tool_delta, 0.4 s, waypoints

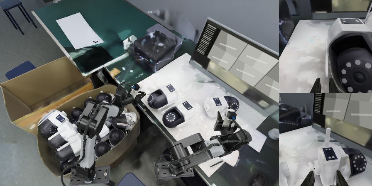R 432 780 379, 13 13 98, 99 -9 -12, 33. L 16 882 576, 84 22 50, 52 -2 -86, 14. Camera 981, -1 83 55, 100 1 0

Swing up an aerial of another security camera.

R492438529510468508501 L481503503499500501501
